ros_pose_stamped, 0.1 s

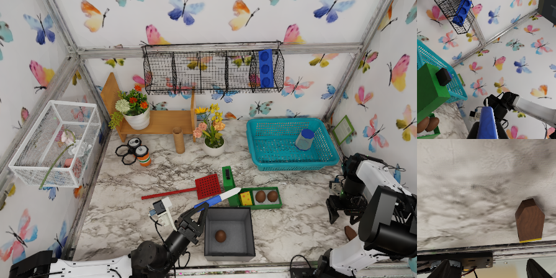R 167 -401 78, -35 -1 -94, -9 -99 4, 65. L 152 77 255, 73 -63 26, -50 -24 83, 14. Camera -132 63 886, 65 -1 -76, -2 -100 -1
right_pose: {position: {x: 0.1668, y: -0.4012, z: 0.0776}, orientation: {x: 0.983, y: -0.049, z: -0.175, w: 0.014}}
right_gripper: {position: 0.0651}
left_pose: {position: {x: 0.1518, y: 0.0770, z: 0.2551}, orientation: {x: 0.600, y: 0.098, z: 0.511, w: 0.608}}
left_gripper: {position: 0.0135}

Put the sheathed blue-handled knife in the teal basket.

right_pose: {position: {x: 0.1578, y: -0.4309, z: 0.0793}, orientation: {x: 0.983, y: 0.046, z: -0.178, w: 0.023}}
right_gripper: {position: 0.0644}
left_pose: {position: {x: 0.1517, y: 0.0770, z: 0.2551}, orientation: {x: 0.600, y: 0.098, z: 0.510, w: 0.608}}
left_gripper: {position: 0.0000}
